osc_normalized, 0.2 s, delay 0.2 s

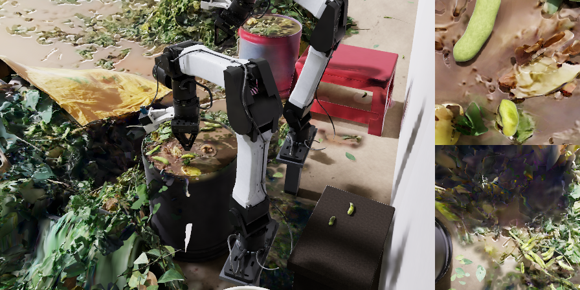R 273 -274 504, 47 0 -88, 0 -100 0, 95. L 225 99 365, -2 2 -100, 34 -94 -2, 25. Camera -196 923 1048, 30 -74 -60, -93 -38 0

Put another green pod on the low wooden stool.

[0.000, 0.000, 0.000, 0.000, 0.000, 0.000, -1.00, -0.009, 0.006, -0.052, 0.008, 0.012, -0.001, 0.48]
